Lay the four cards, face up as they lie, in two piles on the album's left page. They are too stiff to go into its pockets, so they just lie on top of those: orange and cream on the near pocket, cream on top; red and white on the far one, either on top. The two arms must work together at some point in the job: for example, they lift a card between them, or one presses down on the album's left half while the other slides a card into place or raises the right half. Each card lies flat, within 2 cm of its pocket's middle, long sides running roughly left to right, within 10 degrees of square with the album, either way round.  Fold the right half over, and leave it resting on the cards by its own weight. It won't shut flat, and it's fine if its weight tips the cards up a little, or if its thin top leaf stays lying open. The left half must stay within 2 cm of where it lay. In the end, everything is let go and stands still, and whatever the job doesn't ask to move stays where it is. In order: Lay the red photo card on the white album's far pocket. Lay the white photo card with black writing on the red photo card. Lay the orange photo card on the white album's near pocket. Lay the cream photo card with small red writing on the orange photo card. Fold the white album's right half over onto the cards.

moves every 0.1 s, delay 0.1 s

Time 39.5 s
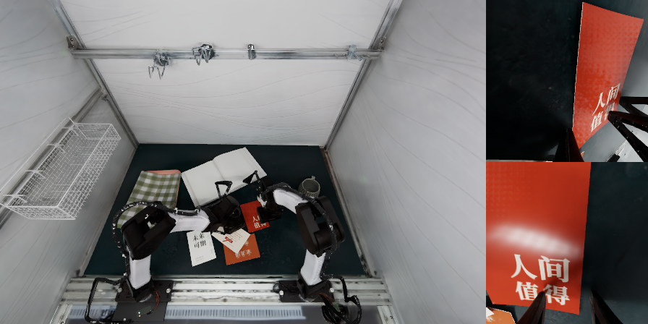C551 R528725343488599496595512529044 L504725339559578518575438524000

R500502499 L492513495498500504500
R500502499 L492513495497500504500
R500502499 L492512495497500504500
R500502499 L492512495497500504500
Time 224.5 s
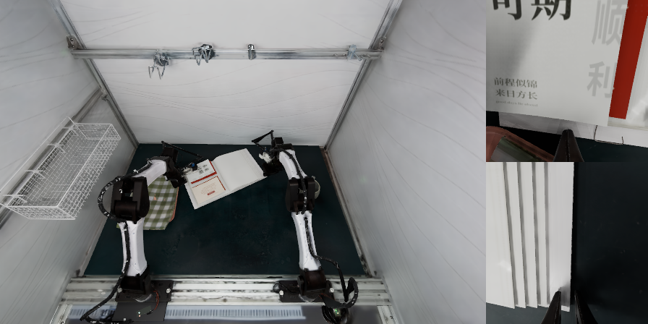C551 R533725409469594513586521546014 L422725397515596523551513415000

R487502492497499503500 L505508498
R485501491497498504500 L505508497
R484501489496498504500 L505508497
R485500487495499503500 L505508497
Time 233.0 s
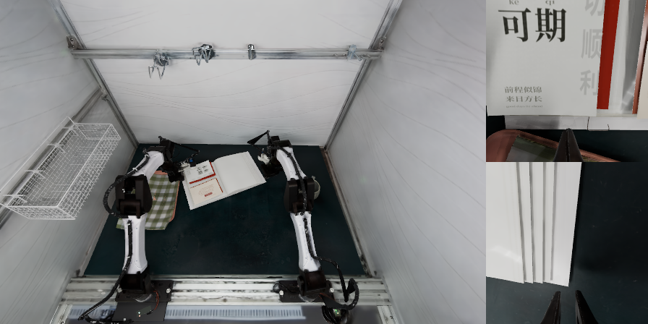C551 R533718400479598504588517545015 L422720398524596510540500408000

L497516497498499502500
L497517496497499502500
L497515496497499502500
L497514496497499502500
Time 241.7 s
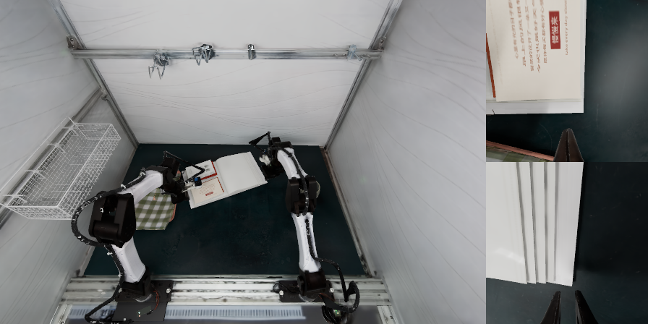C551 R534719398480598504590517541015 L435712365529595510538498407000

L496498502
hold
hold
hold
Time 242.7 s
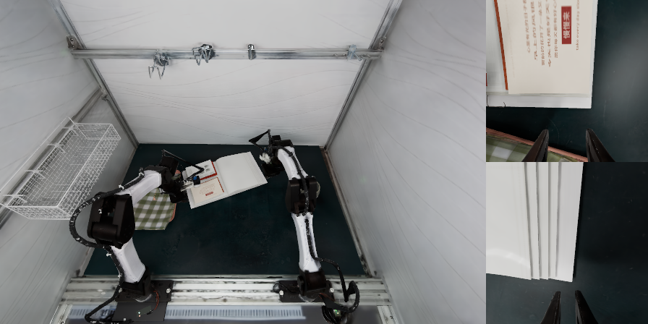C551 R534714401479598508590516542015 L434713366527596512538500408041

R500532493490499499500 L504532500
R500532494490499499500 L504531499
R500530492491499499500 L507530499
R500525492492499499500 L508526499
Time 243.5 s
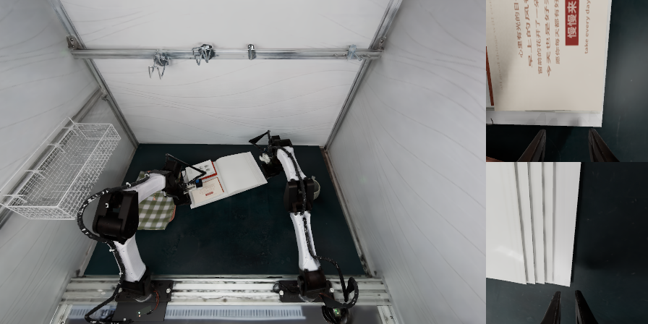C551 R534718400480598501590517541015 L436720369527595513538502408043

R498526498495499500500 L504524494497500500500
R498527497495499500500 L503524493497500500500
R499526497495499500500 L503523493497500500500
R499524497496499500500 L503521494497501500500
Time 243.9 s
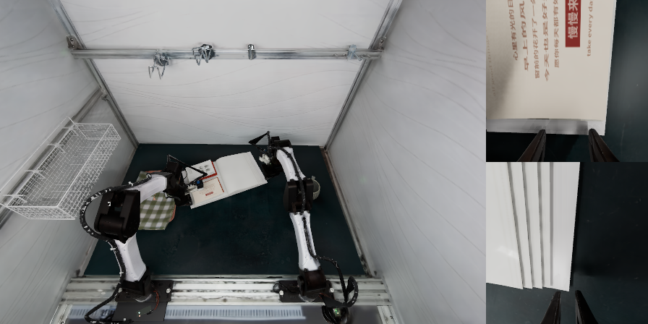C551 R534720400481598501590518541015 L436723368527595513539502408043

R499523496495499500500 L503519494497501500500
R499523496495499500500 L503517493497501500500
R499520497496499500500 L502516493496501501500
R498520498496499500500 L502517492496501501500
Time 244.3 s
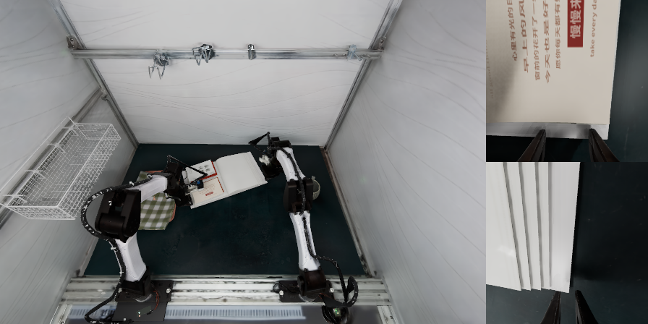C551 R534721399481598500590518541015 L436723369528595514539502408043

R498518498497499500500 L502516492496501501500
R498512498 L502514493497501500500
R498504499 L502512493
R499503498 L502511493
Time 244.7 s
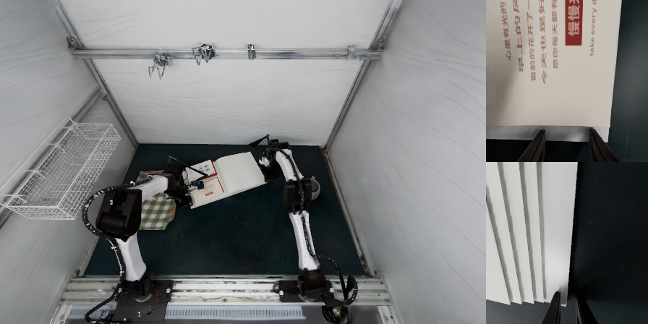C551 R534725399481598497590518541015 L436724369527595513539501408043

R499503497 L502511494
R498503497 L502511493
R499503497 L502511493
R499503498 L502511494
R500503498 L502511494
R500503498 L502511493
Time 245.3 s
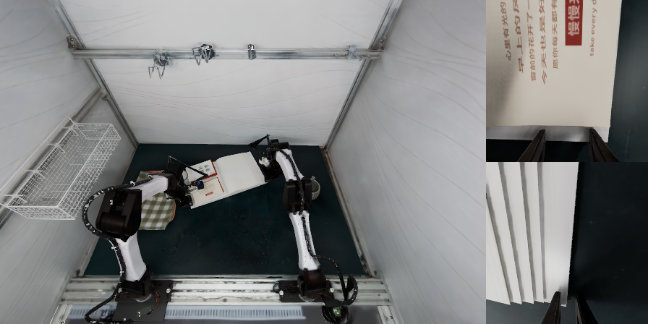C551 R534725399481598498589518541015 L436724369527595513539501408043

R500503498 L502511494
R499503498 L502511494
R498503498 L504513494
R496502498 L506515495
R494502498 L506515495
R493502497 L506515495
R491503497 L506515495
R488503495 L506515495
R488502496 L506515495
R486502495 L506515495
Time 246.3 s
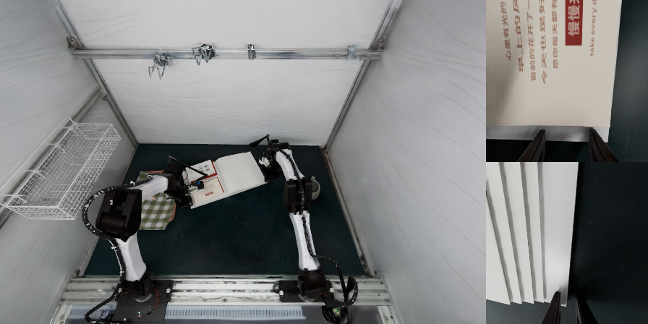C551 R534725399481598498590518541015 L436724369527595513539501408043

R483502494 L505515495
R484502494 L505515495
R485502495 L506515495
R488502495 L506515495
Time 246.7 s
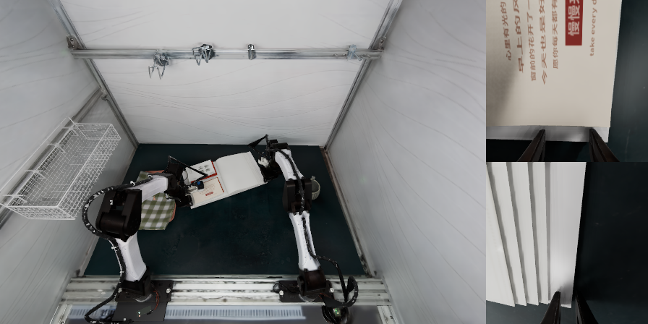C551 R532725399481598499590518541015 L436724369527595513539501408043

R490502496 L506515495
R490502496 L505515495
R491502496 L506515495
R491502496 L506515495
R491502496 L506515495
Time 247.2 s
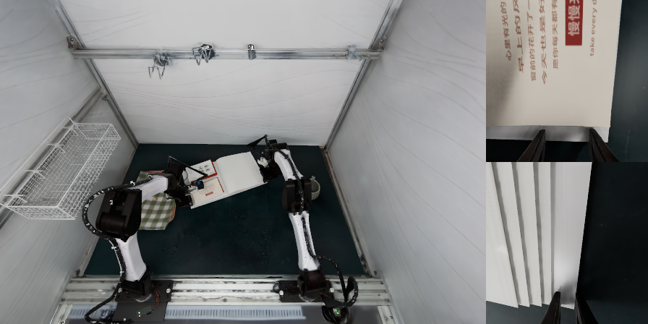C551 R532725399481598499590518540015 L436724369527595513539501408043

R491502496 L505515495
R491502496 L505515495
R491502496 L506515495
R491502496 L506515495
R491502496 L506515495
R491502496 L505515495
R492502496 L506515495
R492502496 L506515495
R490501495 L506515495
R489500495 L505515495
R489499495500499501500 L505515495
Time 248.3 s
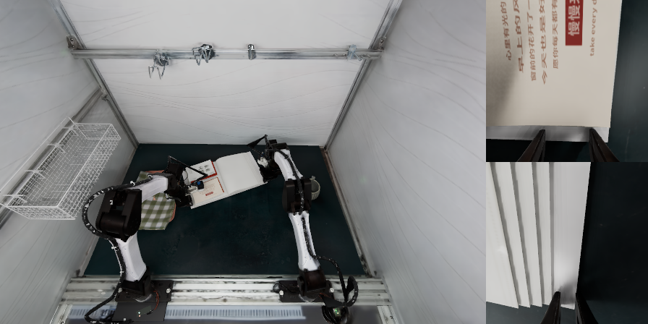C551 R532725399481598499590518540015 L436724369527595513539501408043

R488497495 L506515495
R488496495 L506515495
R488495495 L506515495
R488493494 L505515495
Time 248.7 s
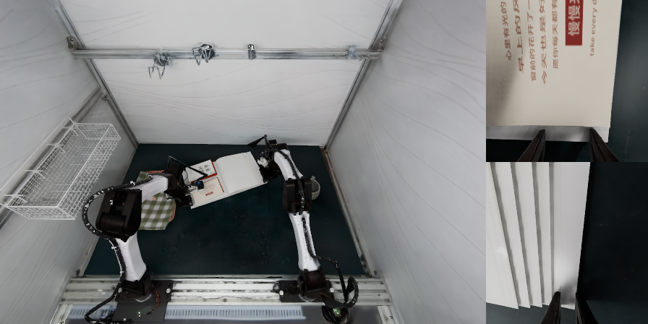C551 R532725399482598500590517539015 L436724369527595513539501408043

R488492494 L505515495
R488490494500498500500 L506515495
R489488495501498499500 L506515495
R490486495502498498500 L505515495
R490484495503498498500 L505515495
R490484495 L506515495
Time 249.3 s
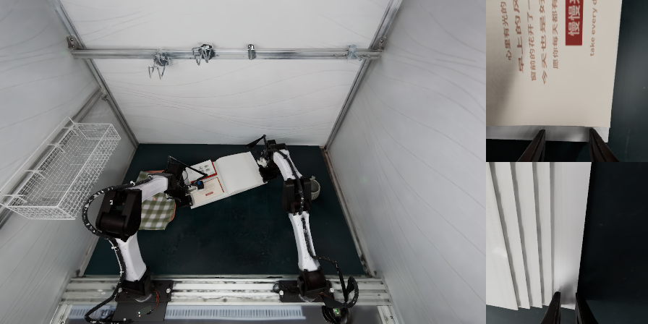C551 R532725399485599501591513540015 L436724369527595513539501408043

R490484495 L506515495
R490484495 L505515495
R490484495 L506515495
R490484495 L506515495
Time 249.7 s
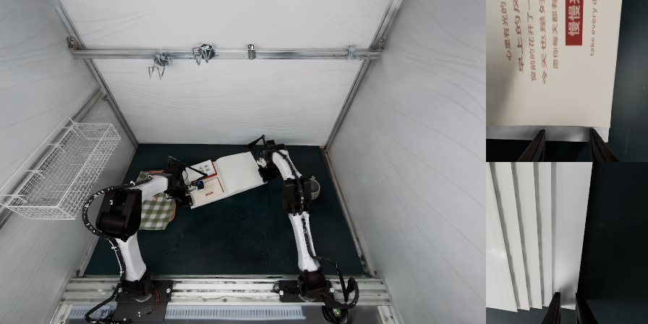C551 R532725399487599502591512541015 L436724369527595513539501408043

R490484495 L505515495
R491484495 L506515495
R491485495500499503500 L506515495
R491486496500499503500 L505515495
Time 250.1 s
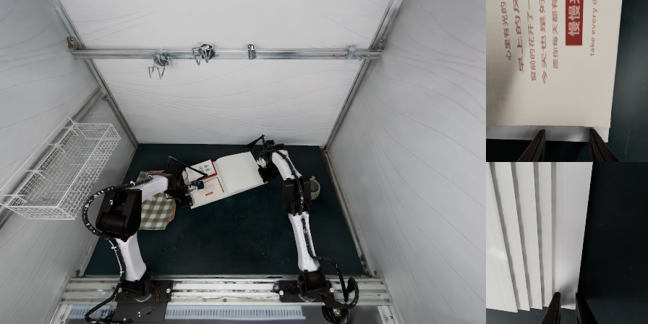C551 R532724399488599502591510540015 L436724369527595513539501408043

R491488496500499503500 L506515495
R492493496499499503500 L506515495
R492497496499499503500 L506515495
R492499496498499503500 L505515495
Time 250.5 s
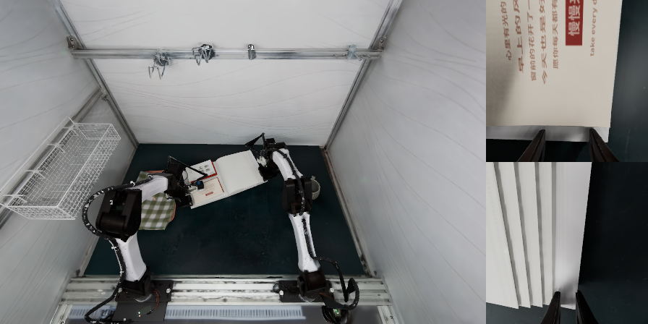C551 R532721399488599504591510540015 L436724369527595513539501408043

R492500496498499503500 L506515495
R492500496498499503500 L506515495
R492500496498499503500 L506515495
R492500496498499503500 L506515495
R492500497498499503500 L505515495
R492500496498499503500 L505515495
R492500497498499503500 L506515495
R492501497498499503500 L506515495
R492501497498499503500 L505515495
R492501497498498503500 L506515495
R492501497498499503500 L506515495
R483494507508494512500 L505515495
R474488518518490521500 L506515495
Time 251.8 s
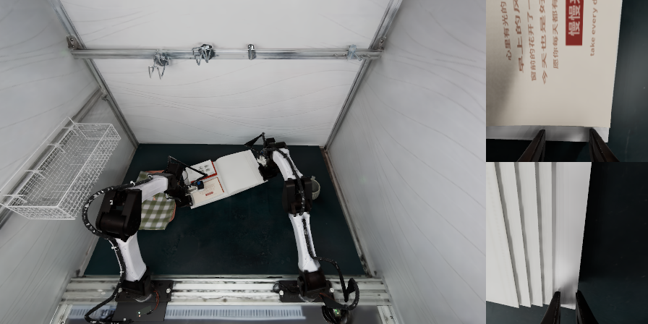C551 R532721399487599504591510540015 L436724369527595513539501408043

R475485517522491524500 L506515495
R476481518524492527500 L505515495
R476482517523493527500 L506515495
R477485516522493527500 L506515495
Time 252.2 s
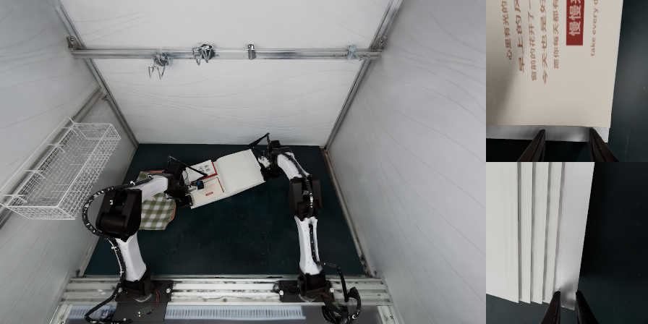C551 R532718398476595520588513545015 L436724369527595513539501408043

R477486515522493526500 L506515495
R478486515523493526500 L505515495
R478483514523493526500 L506515495
R479481514523493526500 L506515495
